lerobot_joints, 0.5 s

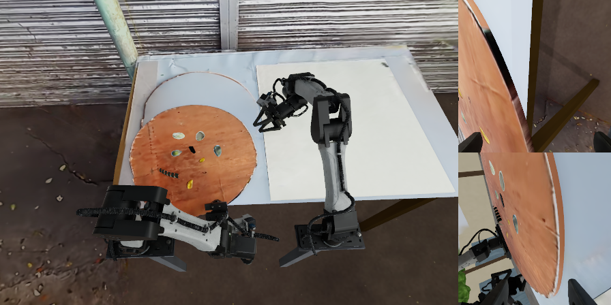R joints 7 148 120 -85 -58 -21, 404 -107 51, -31 82 -48, 7 -49 -87, 50. L joints -97 101 45 -41 -41 -14, 80 54 11, 66 0 -75, -75 -7 -66, 94. Camera -151 24 860, 48 -1 -88, -4 -100 0
{"right_j1.pos": 7.0, "right_j2.pos": 147.6, "right_j3.pos": 119.5, "right_j4.pos": -84.9, "right_j5.pos": -58.3, "right_j6.pos": -20.5, "right_grip.pos": 54, "left_j1.pos": -97.2, "left_j2.pos": 100.9, "left_j3.pos": 45.4, "left_j4.pos": -41.2, "left_j5.pos": -41.3, "left_j6.pos": -14.2, "left_grip.pos": 100}

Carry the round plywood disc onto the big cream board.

{"right_j1.pos": 6.4, "right_j2.pos": 144.6, "right_j3.pos": 116.7, "right_j4.pos": -82.1, "right_j5.pos": -57.8, "right_j6.pos": -22.2, "right_grip.pos": 53, "left_j1.pos": -104.6, "left_j2.pos": 93.5, "left_j3.pos": 29.7, "left_j4.pos": -35.6, "left_j5.pos": -50.5, "left_j6.pos": -11.5, "left_grip.pos": 75}
